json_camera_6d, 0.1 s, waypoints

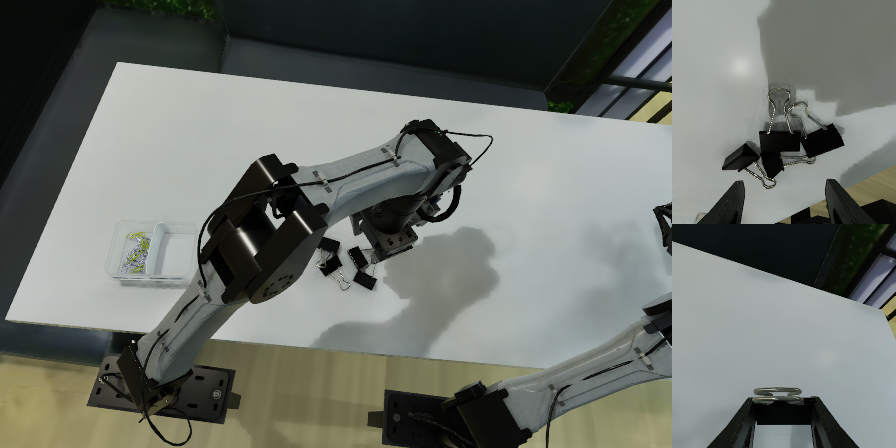R 653 -27 777, -5 -62 78, 98 -18 -7, 39. L 56 38 702, -27 52 81, 48 80 -36, 59. Camera 712, 8 -43 -90
{"right": {"position": [0.653, -0.027, 0.777], "rotation": [-0.185, -0.766, -0.615, 0.981, -0.178, -0.073], "gripper": 0.039}, "left": {"position": [0.056, 0.038, 0.702], "rotation": [0.836, -0.292, 0.465, 0.479, 0.802, -0.357], "gripper": 0.059}}

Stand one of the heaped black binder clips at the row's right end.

{"right": {"position": [0.669, -0.004, 0.816], "rotation": [0.148, -0.707, -0.692, 0.989, 0.117, 0.093], "gripper": 0.032}, "left": {"position": [0.058, 0.033, 0.703], "rotation": [0.841, -0.293, 0.454, 0.471, 0.810, -0.349], "gripper": 0.059}}
